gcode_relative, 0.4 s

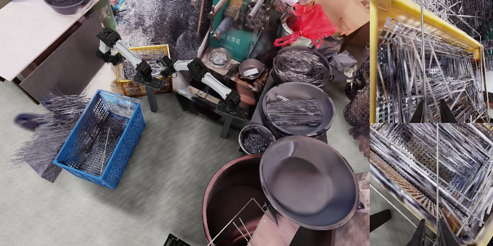R 204 296 250, 17 50 -85, 95 -32 0, 20. L 209 660 267, 71 -23 -67, 40 -65 64, 22. Camera -847 -319 1762, 42 17 -89, 38 -92 0

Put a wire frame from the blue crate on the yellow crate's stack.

T1 G91 G1 X-15.6 Y-29.8 Z50.5 A-2.2 B1.3 C0.5 S20.3
T2 G91 G1 X-6.0 Y3.4 Z97.6 A10.8 B6.5 C0.6 S22.1
